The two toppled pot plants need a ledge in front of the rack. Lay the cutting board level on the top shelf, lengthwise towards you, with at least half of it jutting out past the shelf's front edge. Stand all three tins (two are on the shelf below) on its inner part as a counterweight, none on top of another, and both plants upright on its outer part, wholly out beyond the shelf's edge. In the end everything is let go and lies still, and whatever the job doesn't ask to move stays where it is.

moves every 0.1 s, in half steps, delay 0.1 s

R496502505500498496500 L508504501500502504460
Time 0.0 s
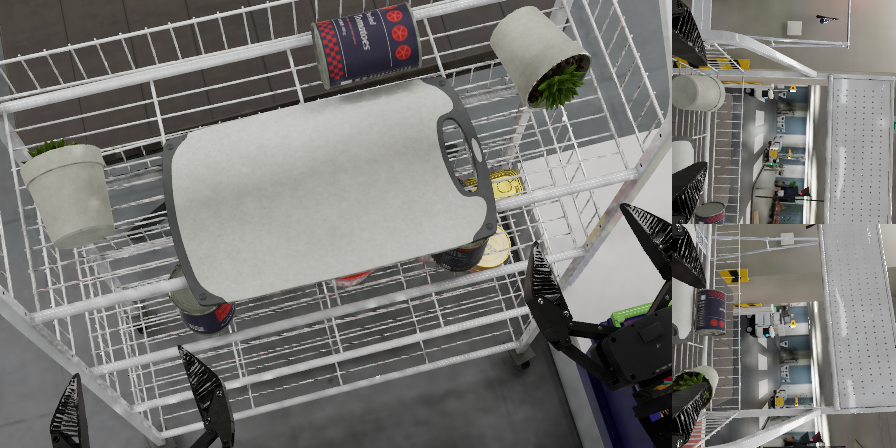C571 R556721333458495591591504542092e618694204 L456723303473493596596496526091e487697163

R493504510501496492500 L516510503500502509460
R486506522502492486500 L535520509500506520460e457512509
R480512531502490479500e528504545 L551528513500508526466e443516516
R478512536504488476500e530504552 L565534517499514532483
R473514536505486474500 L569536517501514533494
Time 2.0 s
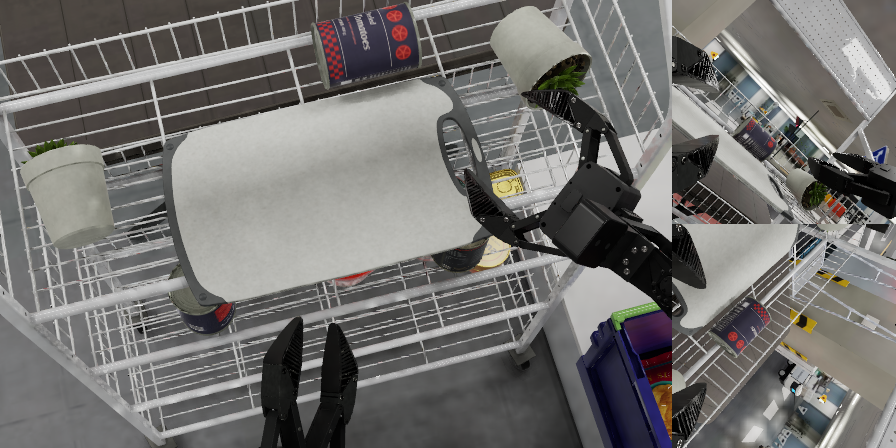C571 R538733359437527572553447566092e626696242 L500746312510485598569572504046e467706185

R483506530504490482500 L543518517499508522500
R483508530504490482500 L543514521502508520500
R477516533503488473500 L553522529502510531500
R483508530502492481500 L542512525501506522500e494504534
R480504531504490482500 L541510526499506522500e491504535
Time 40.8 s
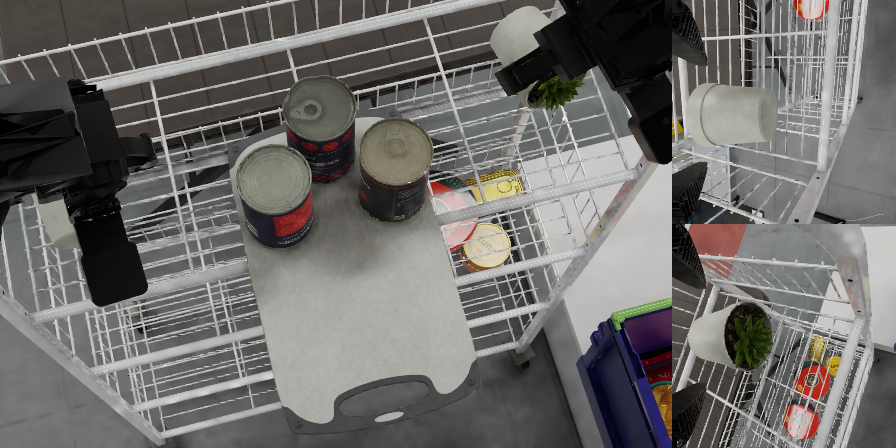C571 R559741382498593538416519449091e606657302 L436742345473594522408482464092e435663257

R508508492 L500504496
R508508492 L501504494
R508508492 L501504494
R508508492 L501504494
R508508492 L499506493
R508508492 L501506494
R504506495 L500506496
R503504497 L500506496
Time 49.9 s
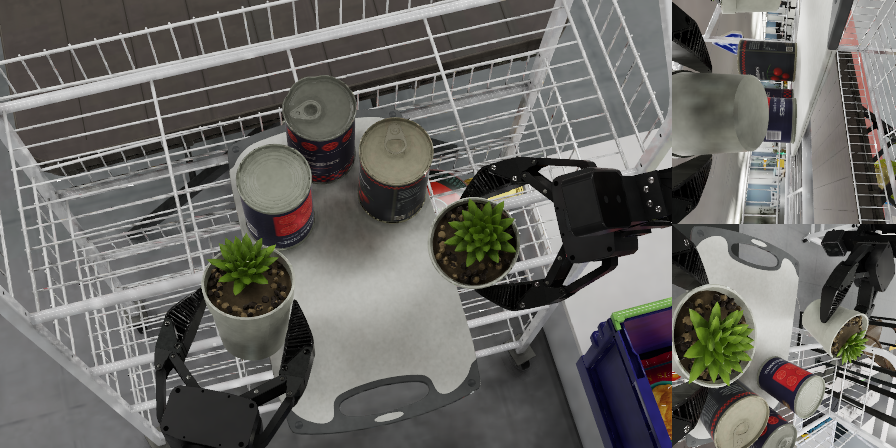C571 R531740326422563499483481597081e634684260 L486735319523514596403507522081e423686200

R476504481489516510490 L528514497514506497490
R478504481489516510490 L519512497512504498490
R475500487487520514490 L525504498516506498490
R475504478485516513490 L525506498514506497490
R480502485489514510490 L519506497510506498490
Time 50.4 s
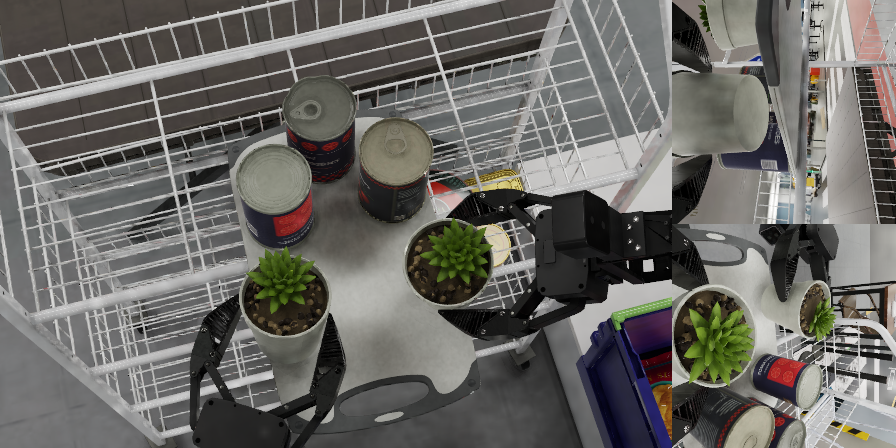C571 R525743321416555506503493600081e632690251 L494738318530499596405504530081e433694202

R483498488492512508490 L516504498508504497490
R483498488494510508490 L513502499508502497490e528518501
R484496491494510508490e485516474 L513500499507502499490
R488496493495508507490 L504498500507502499490
R487496494496508505490 L506496501507502499490
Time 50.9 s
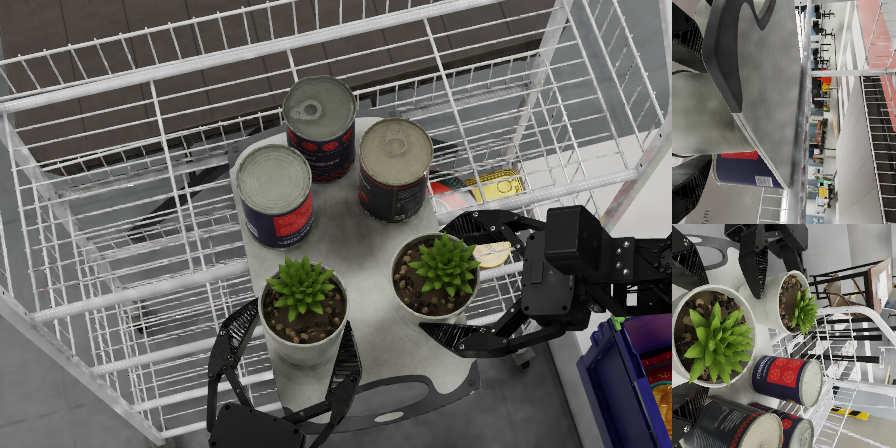C571 R521744319414550511514501599081e629693245 L498740317533493594406503533081e439699204

R489496495496508505490 L511498500507502499490
R492494494498504506490 L508496501507502499490
R494494498 L501496503
R497494501 L496494505
R499494502 L498490504
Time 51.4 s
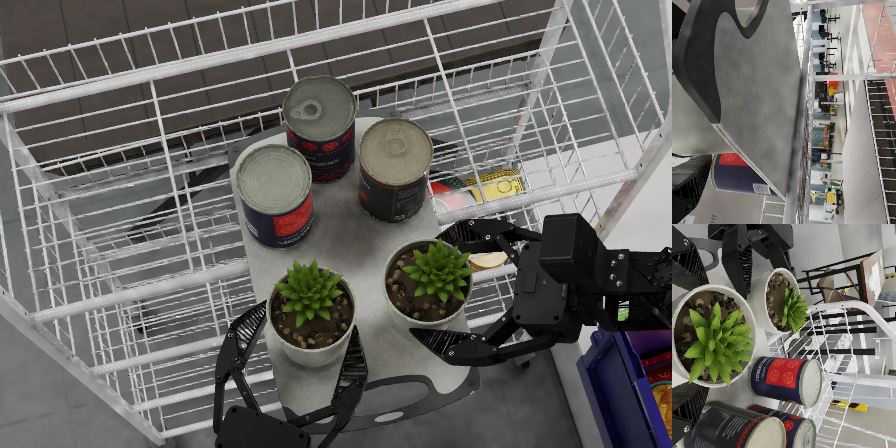C571 R520744318414549514518504598081e628695242 L500741316535490593406502535081e443700205

R499494502 L498490504
R499494502 L498490504
R499494502 L498490504
R499494502 L497490503
R498496499 L497490503
L498492504
L499492502
L499494502
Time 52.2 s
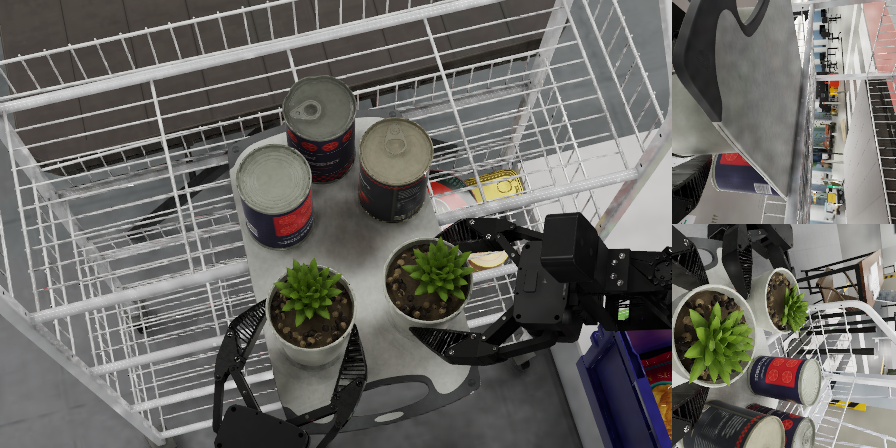C571 R520744318413548514518504598081e628695242 L500741317535489593406502535081e443700205

L497494501
L497496503
L497494501
L497494501
L499494502
L498496504
L497496503
L497496501
L497496501
R500506500 L497500501
R500512500 L496506500
R502514501 L497506501
R500514500 L496508500
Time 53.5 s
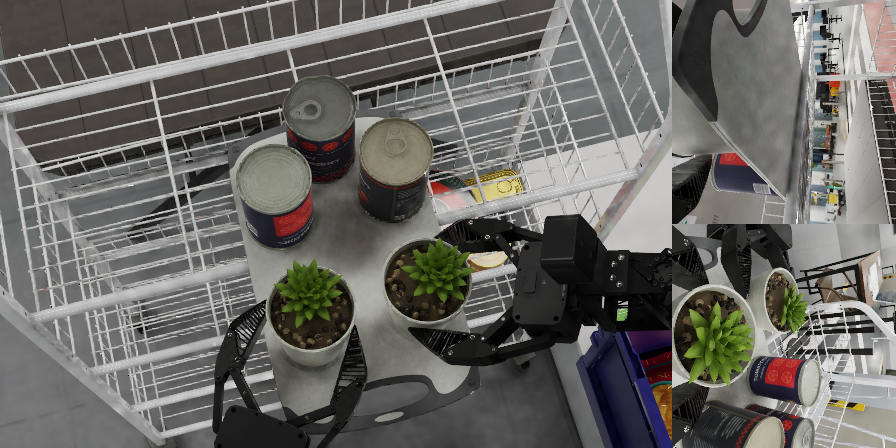C571 R519745318413548514518503598081e628695242 L500742317535489593406502535081e444701205

R500516500 L496508498
R501514498 L496506498
R500508500
hold
hold
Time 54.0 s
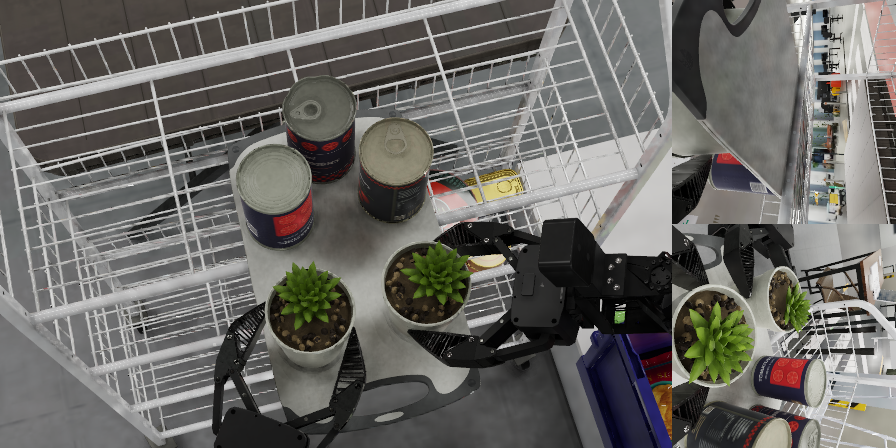C571 R519747318413548514518503598081e627695242 L500743316535488593406502535081e445702206

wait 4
R501500498498500499514 L500502500501500498514
R501500498498500499511 L500502500501500498512
R501500498500500500509 L500502500500500500510
R502500501500500500506 L500498500500500500507
hold
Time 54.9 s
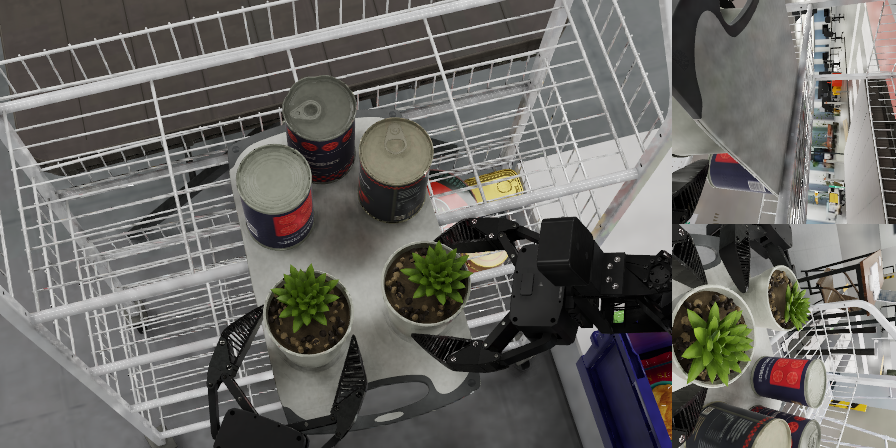C571 R519747318413548514517504598090e627695242 L500743316534488593406503535090e446702206

hold
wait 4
R510496498 L497500492
R519492497 L495502482
R537480494 L487504464
R552470490 L484504452
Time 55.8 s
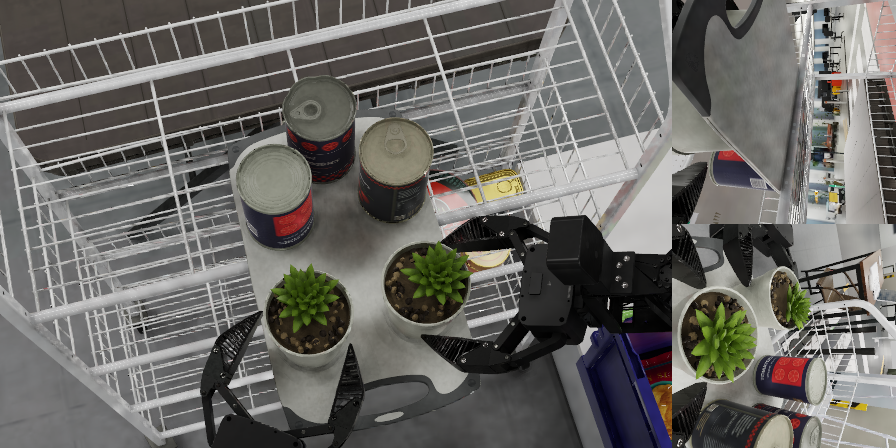C571 R522745318413548514518504598091e629694241 L498743314534488593406503535092e445701205

R561464490 L482506446
R559466489 L486504448
R552470492 L487502455
R541474492 L488500462
R532476492 L491498470
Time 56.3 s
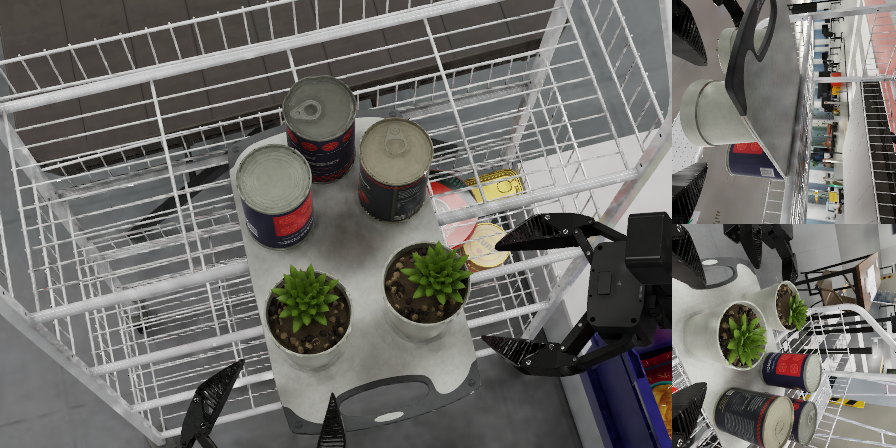C571 R535737316413548514518504598091e638687237 L494744302534488593406503535092e441700198

R527480494 L493498475
R521484496 L494498480
R515488496 L495498482
R511490496 L497498488
R509490495 L498498488
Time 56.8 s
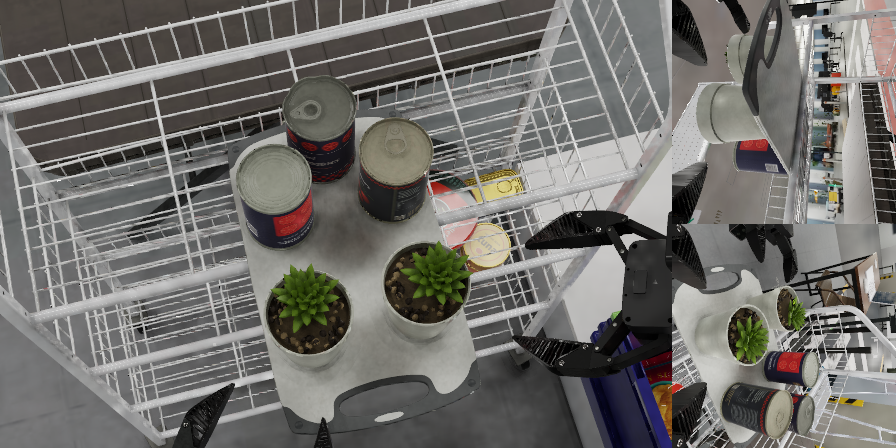C571 R541733315413548514518504598091e642683234 L492744297534488593406503535092e439698195

R508488497 L497496488
R511488496 L496496485
R511490496 L496496485
R506494496 L500498491
R501496498 L499498497
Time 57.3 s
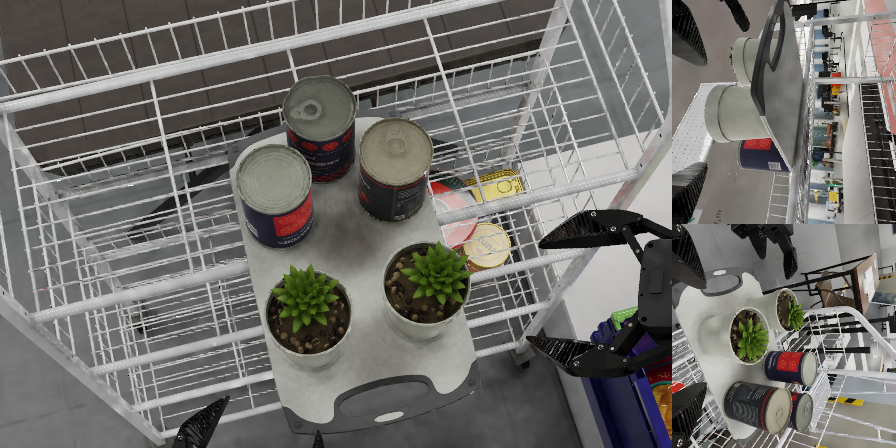C571 R544731314413548514518504598091e644681233 L491744294534488593406503535092e438697193

hold
hold
hold
hold
hold
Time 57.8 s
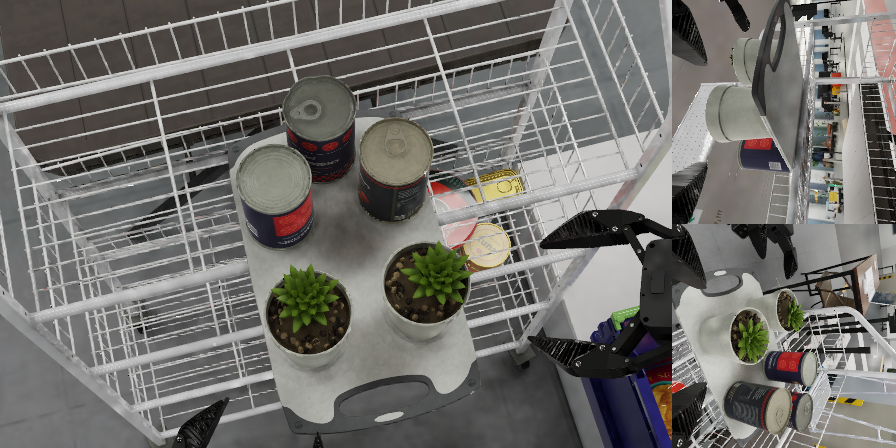C571 R544731314413548514518504598091e644681233 L491744294534488593406503535092e438697193

hold
hold
hold
hold
hold
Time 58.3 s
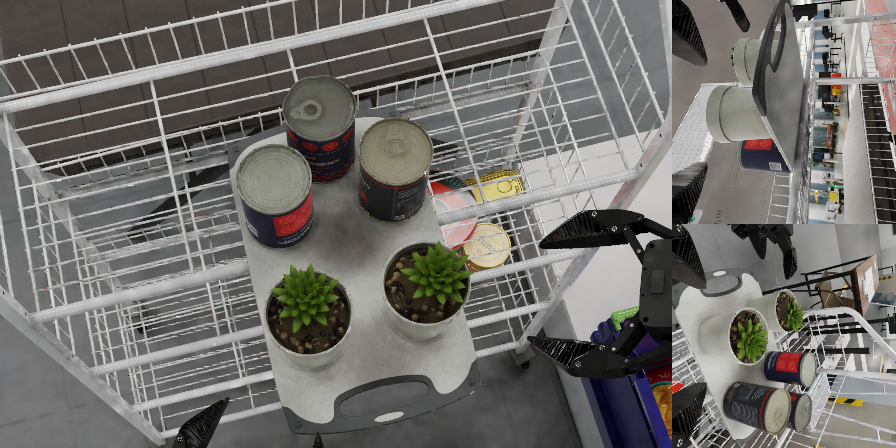C571 R544731314413548514518504598091e644681233 L491744294534488593406503535092e438697193

hold
hold
hold
hold
hold
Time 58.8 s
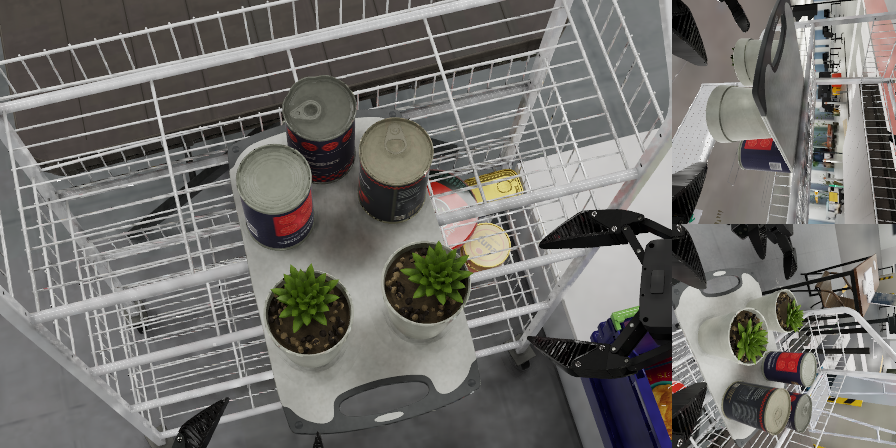C571 R544731314413548514518504598091e644681233 L491744294534488593406503535092e438697193

done
